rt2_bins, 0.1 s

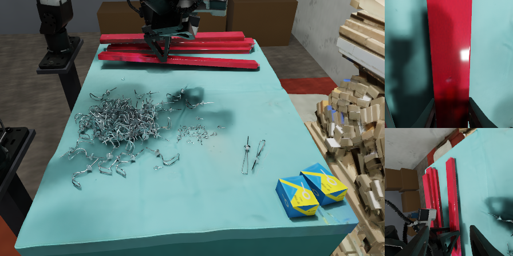R 374 5 167, 53 53 -67, -17 -70 -69, 51. L 308 136 33, 18 -24 -95, -9 -97 23, 39. Camera 331 -604 391, 6 76 -64, 100 -7 0

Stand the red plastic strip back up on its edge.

0 130 132 122 128 128 128 114 128 129 131 115 131 127 180
